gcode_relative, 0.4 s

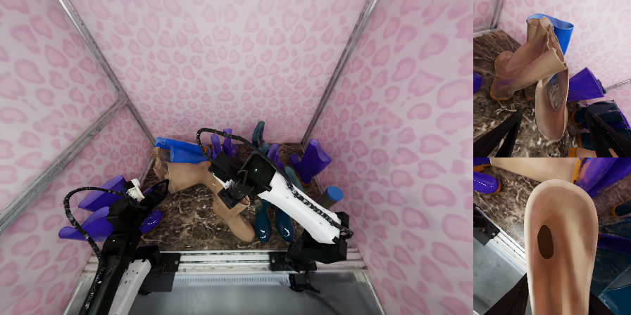R 185 -41 298, 24 22 -95, 69 -72 0, 58. L 265 277 226, 95 -20 -22, 3 -68 73, 93. Camera -45 -63 799, 64 0 -77, -1 -100 -1

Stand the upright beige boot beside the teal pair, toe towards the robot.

T1 G91 G1 X6.3 Y-23.9 Z-16.5 A1.6 B5.7 C-26.9 S18.0
